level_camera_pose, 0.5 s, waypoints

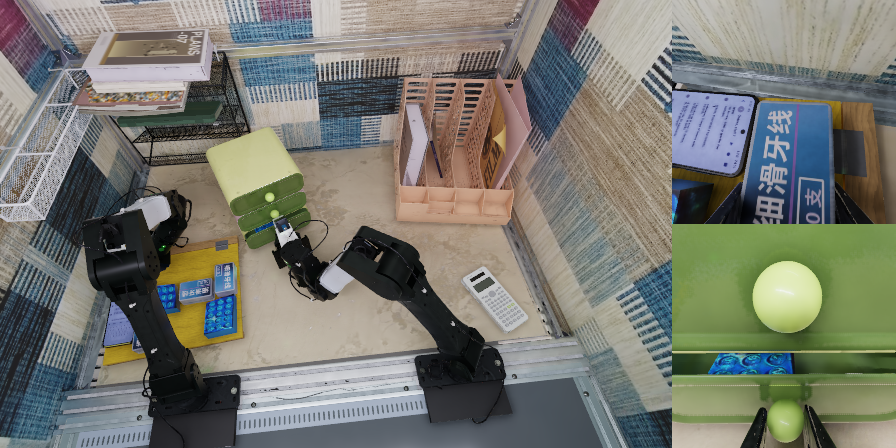R -173 862 532, -46 27 84, 88 -1 48, 23. L -538 852 430, -66 69 -30, -30 12 95, 54. Camera 901, -2 84 55, 100 2 0
R457715383454527584588499548023 L365713358434569470470512595054

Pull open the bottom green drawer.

R468715366455527585588500547013 L365714357433568470470513595020
